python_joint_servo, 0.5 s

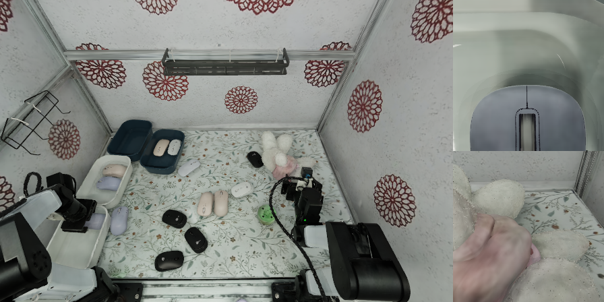R joints -4 86 13 55 7 -2, 361 -346 123, 95 -18 -24, -17 -98 7, 91. L joints 30 87 48 -42 -6 -59, 232 452 49, 10 15 -98, 99 -2 10, 59. Camera -59 -62 796, 64 0 -77, -1 -100 0
right.servo_j([-0.062, 1.493, 0.233, 0.955, 0.120, -0.031])
right.gripper.move(0.091)
left.servo_j([0.519, 1.525, 0.842, -0.728, -0.096, -1.038])
left.gripper.move(0.059)

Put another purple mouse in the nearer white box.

left.servo_j([0.523, 1.571, 0.804, -0.656, -0.092, -1.033])
left.gripper.move(0.044)
